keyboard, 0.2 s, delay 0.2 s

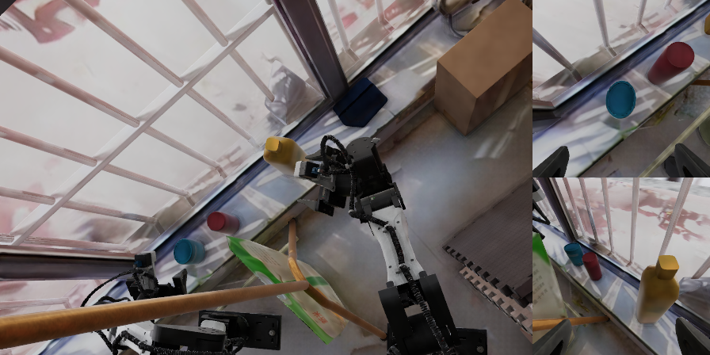R -234 1142 202, -90 40 17, 20 2 98, 93. L -611 1234 -2, -1 80 61, 100 -1 3, 94. Camera 1429, -27 95 18, 96 28 0

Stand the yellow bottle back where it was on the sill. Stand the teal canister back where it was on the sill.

R> a1 f1
